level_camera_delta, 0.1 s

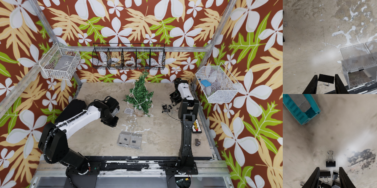R 292 860 603, 1 100 -1, 59 -1 -81, 33. L -194 784 367, 10 99 8, 92 -6 -40, 25. Camera 891, 0 77 64, 100 0 0

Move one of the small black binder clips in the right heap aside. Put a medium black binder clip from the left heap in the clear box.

R490467489500522502510 L527493480506490496486
